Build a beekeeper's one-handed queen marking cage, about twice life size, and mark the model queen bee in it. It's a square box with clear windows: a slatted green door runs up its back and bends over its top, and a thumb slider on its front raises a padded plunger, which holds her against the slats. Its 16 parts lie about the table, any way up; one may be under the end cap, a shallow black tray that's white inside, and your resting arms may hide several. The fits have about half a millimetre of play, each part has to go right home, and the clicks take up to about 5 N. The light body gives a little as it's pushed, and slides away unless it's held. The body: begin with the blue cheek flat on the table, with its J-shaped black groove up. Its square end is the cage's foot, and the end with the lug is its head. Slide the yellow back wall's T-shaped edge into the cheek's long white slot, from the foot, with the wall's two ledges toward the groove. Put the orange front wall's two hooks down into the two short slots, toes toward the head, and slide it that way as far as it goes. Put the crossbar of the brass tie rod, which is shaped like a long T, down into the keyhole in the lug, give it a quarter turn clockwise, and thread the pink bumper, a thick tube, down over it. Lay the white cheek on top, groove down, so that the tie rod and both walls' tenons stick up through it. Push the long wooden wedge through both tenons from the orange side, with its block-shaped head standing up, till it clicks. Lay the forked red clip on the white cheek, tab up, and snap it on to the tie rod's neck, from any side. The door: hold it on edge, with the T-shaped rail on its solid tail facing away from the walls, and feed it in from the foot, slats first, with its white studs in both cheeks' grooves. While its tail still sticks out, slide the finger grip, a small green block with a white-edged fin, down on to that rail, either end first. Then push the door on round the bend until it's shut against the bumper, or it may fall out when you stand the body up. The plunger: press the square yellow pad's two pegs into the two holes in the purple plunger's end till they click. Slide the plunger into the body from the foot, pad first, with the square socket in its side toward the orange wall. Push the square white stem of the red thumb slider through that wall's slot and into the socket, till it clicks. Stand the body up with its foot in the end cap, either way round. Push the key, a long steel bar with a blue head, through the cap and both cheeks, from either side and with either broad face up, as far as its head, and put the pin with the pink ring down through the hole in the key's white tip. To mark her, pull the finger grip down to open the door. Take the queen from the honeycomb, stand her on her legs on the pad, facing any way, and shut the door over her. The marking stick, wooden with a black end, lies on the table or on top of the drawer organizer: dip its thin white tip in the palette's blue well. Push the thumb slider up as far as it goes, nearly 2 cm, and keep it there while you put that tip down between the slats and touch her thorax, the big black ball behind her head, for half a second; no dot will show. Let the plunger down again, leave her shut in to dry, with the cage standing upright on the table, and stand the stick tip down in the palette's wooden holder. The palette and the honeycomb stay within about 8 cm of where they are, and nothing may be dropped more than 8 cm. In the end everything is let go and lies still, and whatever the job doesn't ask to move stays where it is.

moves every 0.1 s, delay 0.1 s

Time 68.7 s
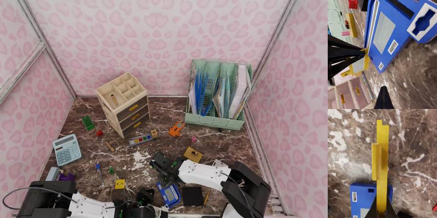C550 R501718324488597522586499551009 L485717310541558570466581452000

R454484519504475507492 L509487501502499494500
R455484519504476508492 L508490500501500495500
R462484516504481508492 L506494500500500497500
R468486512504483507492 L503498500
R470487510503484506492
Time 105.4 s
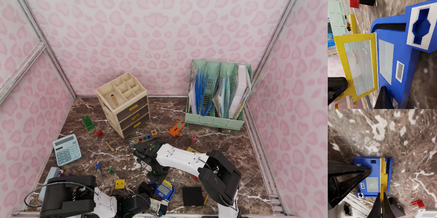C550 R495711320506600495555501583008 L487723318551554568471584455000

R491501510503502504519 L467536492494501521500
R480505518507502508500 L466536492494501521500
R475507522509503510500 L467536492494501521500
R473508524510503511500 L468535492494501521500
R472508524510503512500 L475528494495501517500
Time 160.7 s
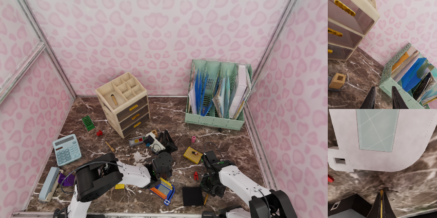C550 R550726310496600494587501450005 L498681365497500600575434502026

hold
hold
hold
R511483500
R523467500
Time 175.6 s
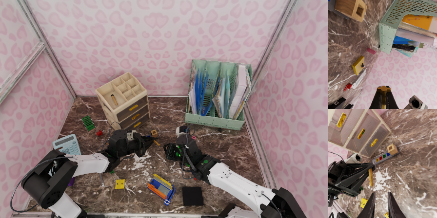C550 R501685348446557562579560514023 L486692362581531550507410544008

R495492501530493492500 L501497502
R495491501530493493500 L500498502
R495490501530493493500
R495489500530493493500
R494489505524495496500
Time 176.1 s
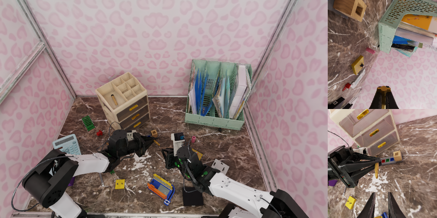C550 R499687344442544569581542541023 L486692362581530550506410544008

R494490510518498499500
R494492513513501501500
R495499513509502500500
R496501513507502500500
R496501513506503500500
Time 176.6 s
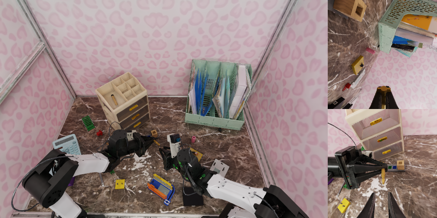C550 R496685346440536571580532551023 L486692362581530550506410544008

R497499511505503501500
R498497509505503502500
R500494508505503502500
R500494508505503502500
R500496507504503502500
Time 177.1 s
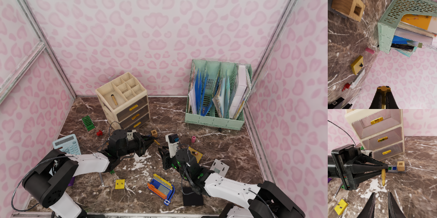C550 R495686347439535571579530553023 L486692362581530550506410544008

R500496507503503502500
R501497506503503502500
R501497504502502501500
R501498502
hold
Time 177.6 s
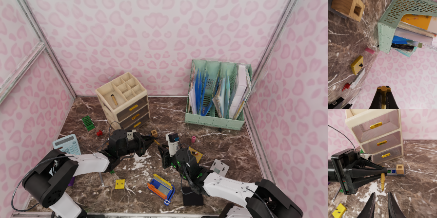C550 R495685348440532574580530552023 L486692362581530550506410544008

hold
R500503499
R500503499
R500503499
R501503499
R501502499
R500502499
R500502499
R500502499
R501502500
R500502499
R500502499
R500502499
R501502500
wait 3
R498503503
R496505506
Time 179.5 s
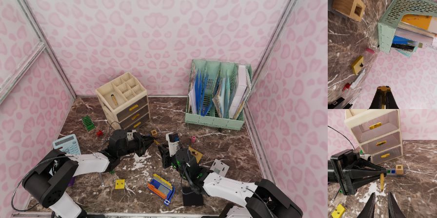C550 R495685349441532574580530551023 L486692362581530550506410544008

R493505509
R492499510
R491492512503500503500
R490486513504500505500
R489483514505500505500
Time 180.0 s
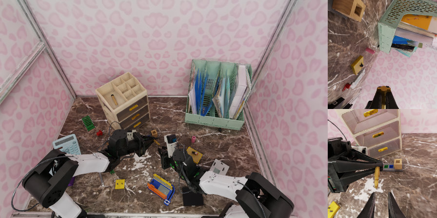C550 R494692350443538573582528550023 L486692362581530550506410544008

R489482514505500505500
R490483512504500505500
R492482510504500505500
R493483508504500505500
R494483507504500505500
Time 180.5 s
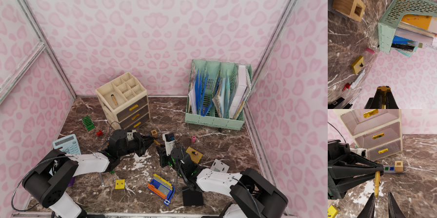C550 R492692352443537573582528550023 L486692362581530550506410544008

R494484507504500505500
R495484507504500504500
R496486506503500504500
R497490504502500503500
R499496501
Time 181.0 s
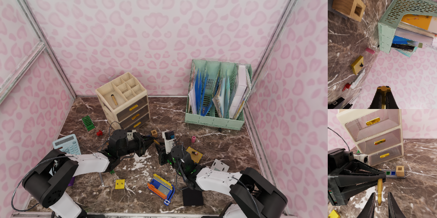C550 R491689354441532574581529551023 L486692362581530550506410544008

hold
hold
R500501500499500499477
R500501500499500499477
R501501500499500499493
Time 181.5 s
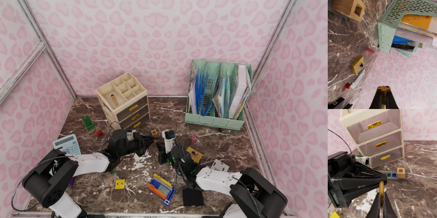C550 R491688354441531574580530552007 L486692362581530550506410544008

R501502500499500499495
R501502500499500499495
R501502500500500499495
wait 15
L500500499500500500514
L500500499500500500514
L500500499500500500511
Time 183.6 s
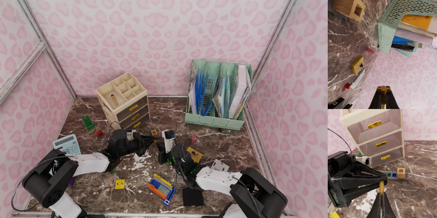C550 R491688354441532574580529552006 L486692362581530550506410544015

L500500500
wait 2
R499498500 L494498495
R499497500 L489496492
R499497500 L486495490
R499497500 L488495491
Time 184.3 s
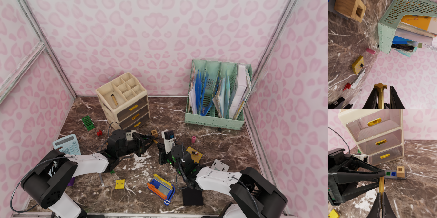C550 R491689354441533574581528552006 L485692362581530551506410543020

R499497500 L490497491
R499497500 L491500490
R499497500 L490501489
R499498500 L490498489
R499498500 L491498489
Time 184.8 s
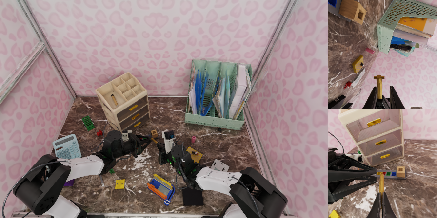C550 R491688354441532574581529552006 L481690361580530552506410543020

L491499489
L493501490
L495502492
L497502493
L497502494
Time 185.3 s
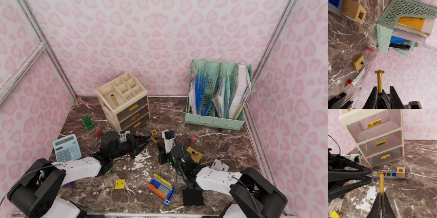C550 R491688354441532574580529552006 L479689359580529552506410543020

L497502494
L497501494
L498501495
L500501497
hold
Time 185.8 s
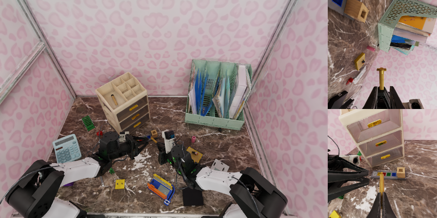C550 R491688354441532574580529552006 L479689358581530551506410543020

hold
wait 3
R513494496500496497495
R526488492501492494495
R537483486501489491495
R538484481501486489495
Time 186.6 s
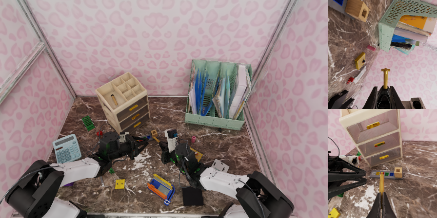C550 R496685354440532574580528553006 L479689358581530550506410544020

R535493477499482485495
R534503474497481483495
R534505472496480482495 L502501499503504501500
R532498471496479484495 L504502497507508503500
R530491472497478486495 L506503497509511504500
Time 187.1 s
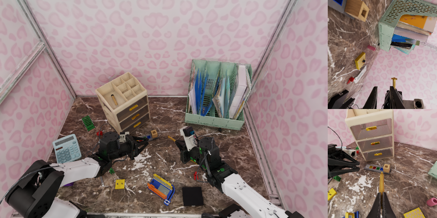C550 R514677350437538568576515563006 L479689357582530549507410542020

R529488471498478487495 L507504497511513504500
R529490469497477487495 L507502498512514504500
R529491466497476488495 L508498498514515504500
R529489465496476489495 L510495499515515503500
R527489463496476490495 L511493500516516503500
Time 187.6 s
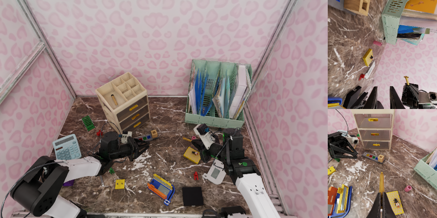C550 R531670346435549559568501573006 L480693355586531539519407532020

R524491462495476491495 L510494500515515503500
R517494458492476493495 L510495499516517504500
R511496454489477494495 L511498498517519505500
R493505452483480497495 L512501497517520506500
R478511451479485500495 L511504495517521507500
